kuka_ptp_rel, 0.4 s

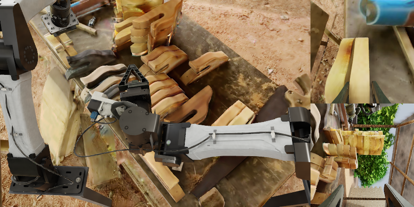R joints 83 146 118 26 73 -89, 228 170 195, 98 18 -1, 1 2 100, 63. L joints -1 130 111 -55 -24 -37, 504 475 72, 25 40 -88, 66 -74 -15, 35. Camera -97 95 657, 47 3 -88, 4 -100 -2

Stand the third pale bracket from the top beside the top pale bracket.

R: PTP_REL {A1 -0.16, A2 0.35, A3 0.49, A4 -0.13, A5 0.22, A6 0.03}
R: GRIP(63.4)
L: PTP_REL {A1 -0.54, A2 -0.44, A3 3.99, A4 -3.94, A5 -0.85, A6 -0.41}
L: GRIP(34.0)
